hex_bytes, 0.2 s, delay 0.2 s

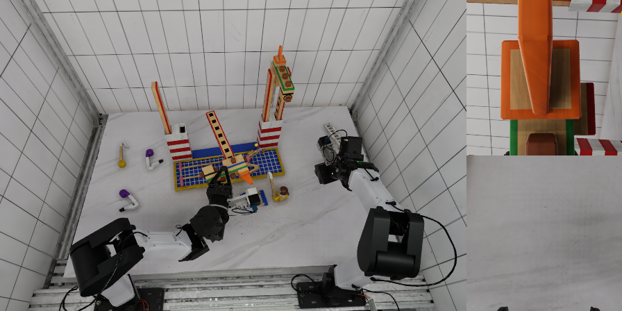R 323 839 495, -8 85 53, 95 -9 30, 53. L -25 716 411, 16 -6 99, 5 100 5, 31. Camera 933, 0 83 55, 100 0 0

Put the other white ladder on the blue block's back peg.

82F9267EF8277CD8156D08008008008027FB806FFF
